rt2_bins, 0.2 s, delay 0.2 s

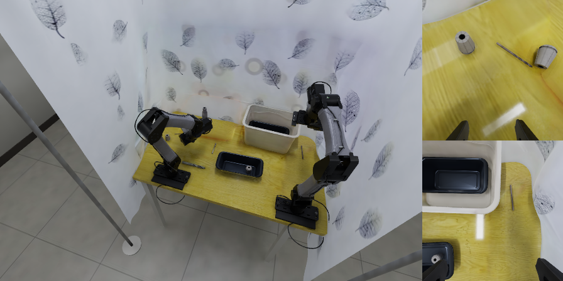R 269 -272 309, 45 0 -89, 2 -100 1, 92. L 214 336 79, 34 55 -76, 85 -52 1, 49. Camera -570 -74 998, 65 21 -73, 31 -95 0

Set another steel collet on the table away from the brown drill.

0 128 128 128 128 128 128 0 130 146 126 138 121 140 116
